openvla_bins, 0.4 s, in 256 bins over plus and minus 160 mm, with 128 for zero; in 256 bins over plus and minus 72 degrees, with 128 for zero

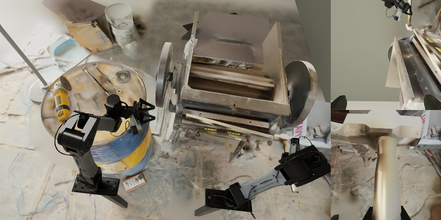R 654 246 1048, 25 -6 97, 97 7 -25, 27. L -60 14 931, 100 5 0, -3 55 83, 92. Camera 988, 2 -52 -85

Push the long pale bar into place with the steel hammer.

121 127 131 128 128 129 0 128 128 128 128 128 128 255
